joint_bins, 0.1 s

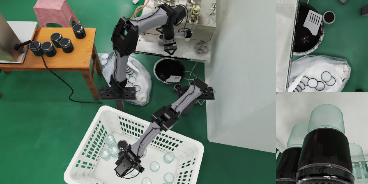R joints 135 172 137 -51 22 -99, -330 188 148, 23 29 -93, -80 60 0, 86. L joints -51 102 93 -69 10 39, 217 -76 481, -1 -26 -97, -100 0 1, 91. Camera -492 109 1302, 46 0 -89, 0 -100 0

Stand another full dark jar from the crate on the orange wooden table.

127 131 130 129 128 127 241 128 128 128 128 128 128 255
